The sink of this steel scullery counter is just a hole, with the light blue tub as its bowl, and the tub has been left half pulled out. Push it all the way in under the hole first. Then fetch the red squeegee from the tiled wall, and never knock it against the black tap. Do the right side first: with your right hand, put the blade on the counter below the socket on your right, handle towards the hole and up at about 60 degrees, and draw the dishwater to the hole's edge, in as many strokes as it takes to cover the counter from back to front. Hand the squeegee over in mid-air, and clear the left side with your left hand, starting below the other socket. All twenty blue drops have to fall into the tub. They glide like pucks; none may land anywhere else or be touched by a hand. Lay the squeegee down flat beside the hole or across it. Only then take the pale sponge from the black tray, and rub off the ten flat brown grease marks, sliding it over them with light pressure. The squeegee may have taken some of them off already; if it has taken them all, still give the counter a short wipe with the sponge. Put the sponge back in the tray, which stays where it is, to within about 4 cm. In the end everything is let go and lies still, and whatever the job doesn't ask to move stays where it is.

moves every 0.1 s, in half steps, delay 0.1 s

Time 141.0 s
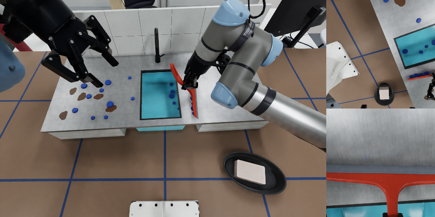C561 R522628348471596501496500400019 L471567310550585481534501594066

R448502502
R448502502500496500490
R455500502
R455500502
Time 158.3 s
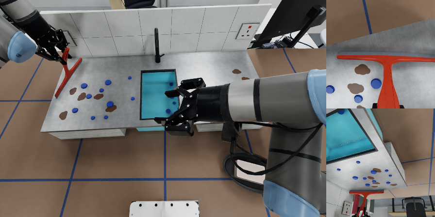C561 R499587300422556528467501406080 L403611369519598494521502598035

R540524485497500495500 L547502487
R540524485497500495500 L551500487
R540524485498500494500 L551500487
R542522484498500494500 L551500487
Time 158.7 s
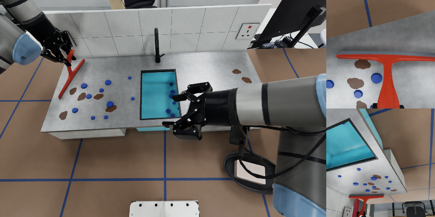C561 R504590298424558527467501406080 L408612368519598494521502598035

R531516486 L541500489
R533516487498500494500 L541500489
R533518487 L541500489
R534520486498498494500 L545500488
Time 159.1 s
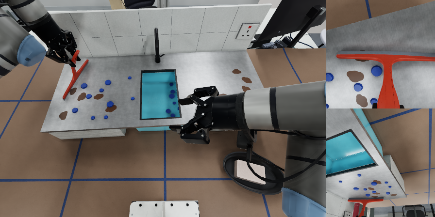C561 R508592297425560527467501406080 L412612367519598494521502598035

R538522484498498494500 L548500489
R538522484498498494500 L550500488
R540522485497500495500 L551500487
R540524485497500495500 L551500487
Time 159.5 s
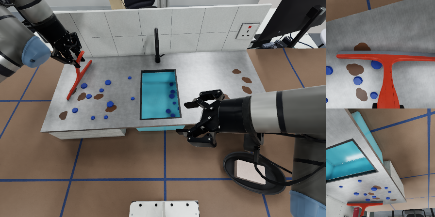C561 R513595295426563526467501405080 L417612366519598494521502598035

R540524485496500493500 L551500487
R530518487 L541500489
R530516487 L541500489
R531518486498500494500 L541500489
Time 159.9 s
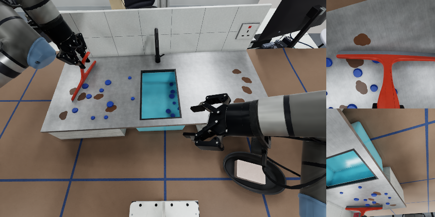C561 R517597294428565525467501405080 L423612365519598494521502598035

R536520485498500494500 L544500487
R538520484498498494500 L547500487
R540522485498498494500 L549500486
R540522485498498494500 L551500487
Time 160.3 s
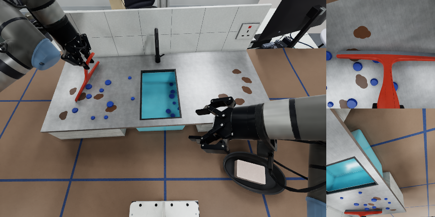C561 R521600292430567525467501405080 L427612364519598494521502598035

R540522485498500494500 L551500487
R540522485498500494500 L551500487
R540524485498500494500 L551500487
R540524485498500494500 L550500485
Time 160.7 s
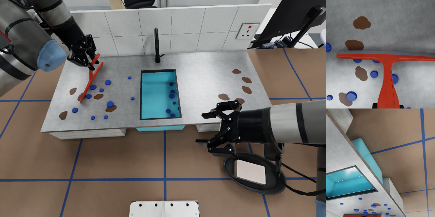C561 R526603291432569524468501405080 L433612362519598494521502598035

R542524484498498494500 L550500485
R542522484497498492500 L550500485
R542522484497498492500 L551500487
R542522484497500492500 L551500487
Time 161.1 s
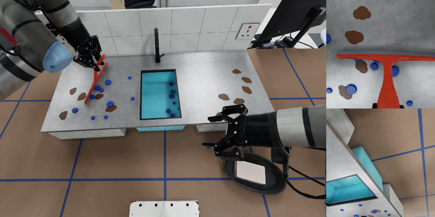C561 R532606289433571523468501405080 L438612361519598494521502598035

R540522485498500494500 L551498487
R540524485498500494500 L551500487
R531518489 L540500487
R531518489498500497500 L540500487
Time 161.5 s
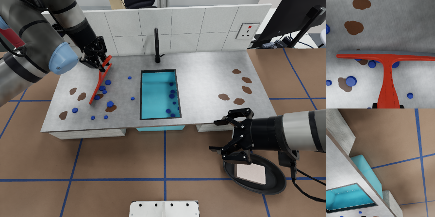C561 R537608287436573522468501405080 L444612360519598494521502598035

R533518487497498495500 L541500489
R534520486497498495500 L545500488
R538520484498498494500 L548500489500498500490
R540520485498500494500 L548502489
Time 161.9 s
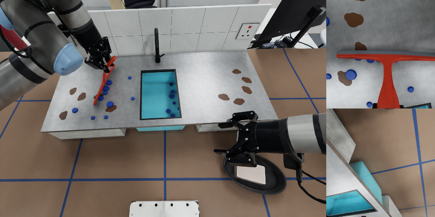C561 R540611286437575521468501405080 L448611359519598494521502598035

R540522485498500494500 L548502489
R540522485498500494500 L550502488500496500490
R540522485498500494500 L550502488
R531518489 L539502490
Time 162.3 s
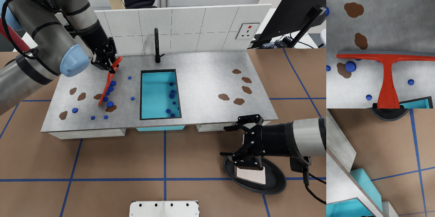C561 R545614284439577521469501405080 L454611358519598494520502598035

R531518489498498494500 L540502492500496500490
R533518487 L540502492499494498490
R534520486498498494500 L545500491499494498490
R538520484498498494500 L548500492499492498490
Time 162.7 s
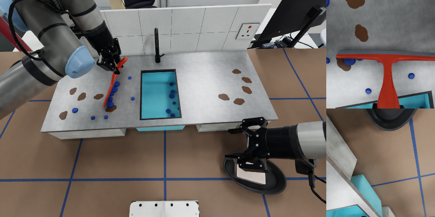C561 R550616283441578520469501405080 L458612357519598495518502598035

R540522485498500494500 L549500491500492500490
R540522485498500494500 L550502492500492500490
R540522485498500494500 L552502491500492500490
R540522485496500493500 L552502491500492500490
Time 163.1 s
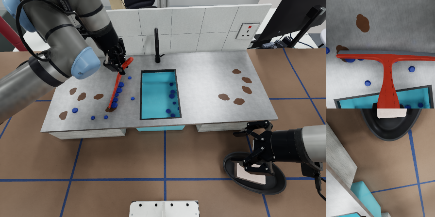C561 R554619281443580519469501405080 L464611356520598495515502599035

R540524485496498493500 L552502491500492500490
R542524484496498493500 L550502492500492500490
R543524485497498492500 L550502492500492500490
R544526487497498492500 L550500492500492500490
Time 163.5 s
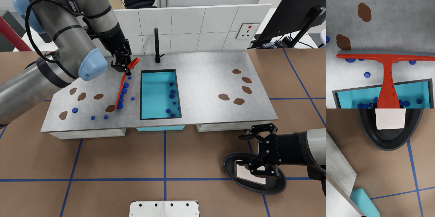C561 R559621279445582518470500405080 L469612356520598496511502599035

R544526487498500494500 L550500492500492500490
R543526485498500494500 L551500490500490500490
R543526485498500494500 L551502490499490498490
R543526485497500492500 L551502490499490498490
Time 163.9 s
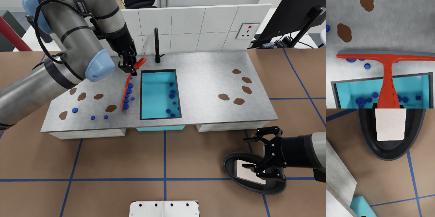C561 R564624278447583517470500405080 L475611355520598497507502600035

R533522487498500494500 L540502492499494498490
R533522487498498494500 L540502492500494500490
R533522487498498494500 L540500492
R537522487498498494500 L544500490
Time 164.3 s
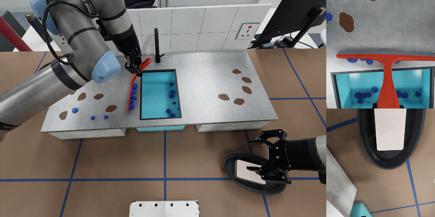C561 R568626276449585516470500405080 L480612354520598497504502600035

R541524486498498494500 L547500490500496500490
R543526485498500494500 L548502489
R543526485497500492500 L548502489500494500490
R543526485497500492500 L550502488
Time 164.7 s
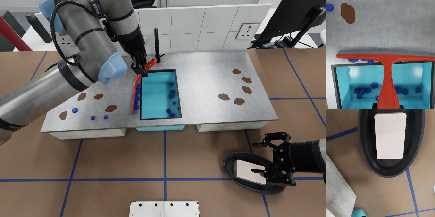C561 R573629275451586515471500404080 L485611354520598498502502600035

R543526485497500492500 L551500490
R533520487 L539500490
R531520489 L535500491499498498490
R529518490499498496500 L530502491
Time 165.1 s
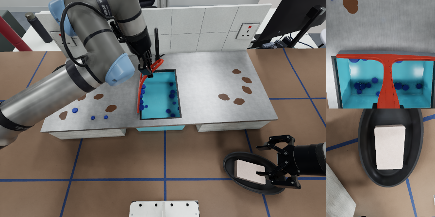C561 R578632273454588514470500404080 L490611353520598499500501600035

R523514491 L524492493
R517510493 L518484495
R511508498 L511476495
R506506498 L507472496
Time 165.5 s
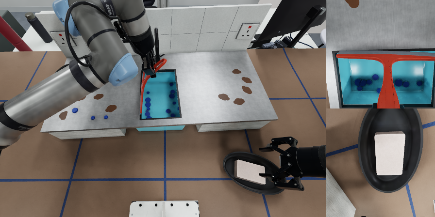C561 R580633272455588514471500404080 L493611352521598498500502600035

R504504499 L505468497
L503468498
L503470498
L503472498
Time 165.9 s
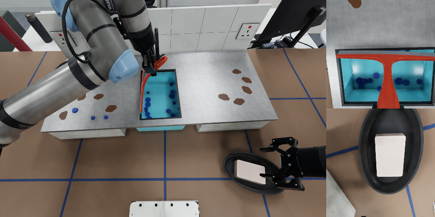C561 R581634272455588514471501404080 L493608352521598498500502600035

L502474499
L502476499
L502478499
L502480499
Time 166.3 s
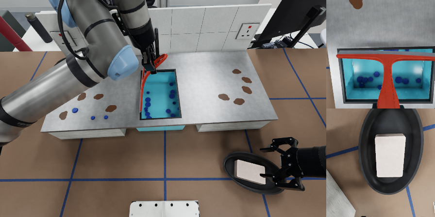C561 R581634272455588514471501404080 L493605352521598498500502600035

L503482498
L504484499
L504486499
L503486501
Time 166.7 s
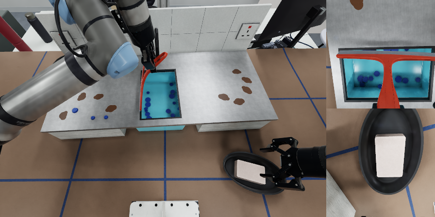C561 R581634272455588514471501404080 L493603352521598498500502600035

L502486499
L502488499
L502488499
L502488499
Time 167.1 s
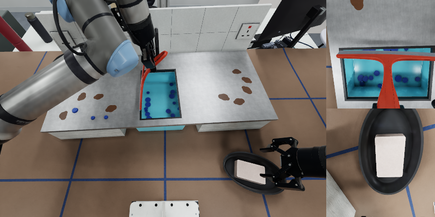C561 R581634272455588514471501404080 L493602352521598498500502600035

L502488499
L503488498
L503488498
L503488498
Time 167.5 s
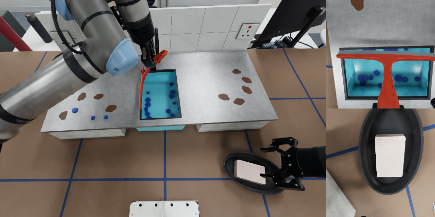C561 R581634272455588514471501404080 L493601352521598498500502600035

L502488499
L502488499
L502490499
L502492499
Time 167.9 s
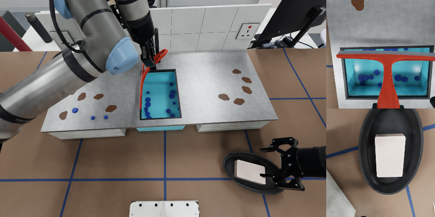C561 R581634272455588514471501404080 L493600352521598498500502600035

L503494498
L503496498
L502496499
hold
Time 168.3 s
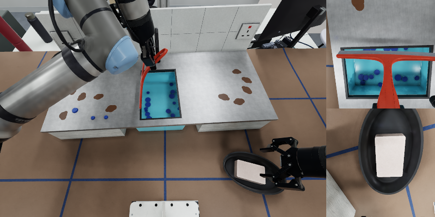C561 R581634272455588514471501404080 L493600352521598498500502600035

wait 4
L485504503
L441514506501496502490
L376526509500492500490
L300536505500488500490
